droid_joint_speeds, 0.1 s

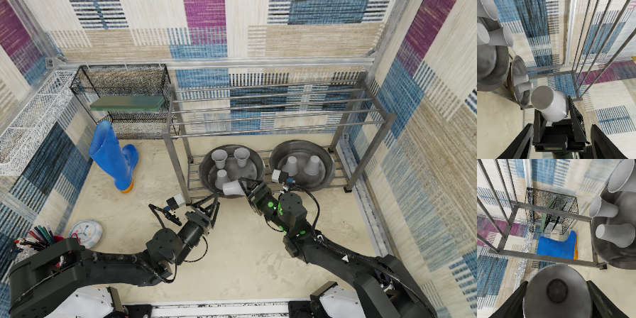R joints 30 69 25 42 -12 76, 317 -84 223, 74 66 -6, 10 -20 -97, 62. L joints -59 84 23 69 -24 -80, 261 7 229, 81 -57 11, -15 -2 99, 59. Camera -111 -64 885, 63 0 -78, -2 -100 -1

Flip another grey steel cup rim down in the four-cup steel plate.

[-0.02, 0.18, -0.06, 0.22, -0.09, 0.21, 0.41, 0.00, -0.01, 0.00, 0.00, 0.00, 0.00, 0.36]
